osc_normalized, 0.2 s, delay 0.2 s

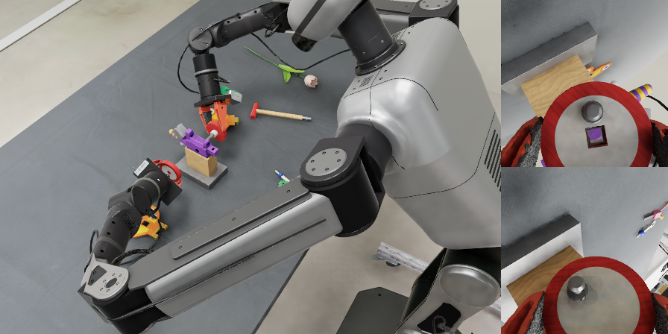R 435 -62 109, -51 50 -70, -76 11 64, 59. L 448 118 109, 28 -81 -51, 85 -4 52, 60. Camera -115 694 983, 34 -58 -74, -86 -50 0

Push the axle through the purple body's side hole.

[0.006, 0.022, 0.003, 0.000, 0.000, 0.000, 0.61, 0.000, 0.000, 0.000, 0.000, 0.000, 0.000, 0.61]
